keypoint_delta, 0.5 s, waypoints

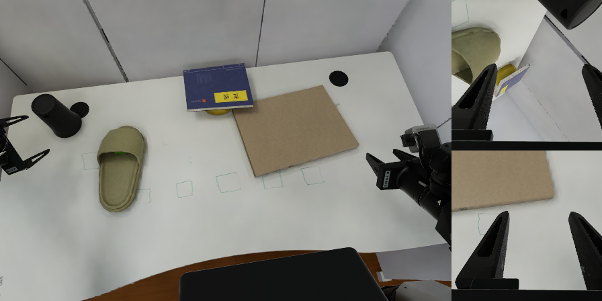R 336 583 231, -12 65 75, 99 0 15, 59. L -444 617 292, 32 62 72, -39 -60 70, 85. Camera 770, 0 92 38, 100 0 0

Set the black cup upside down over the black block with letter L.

R500500500495500499504500501 L558462447527516483401522508
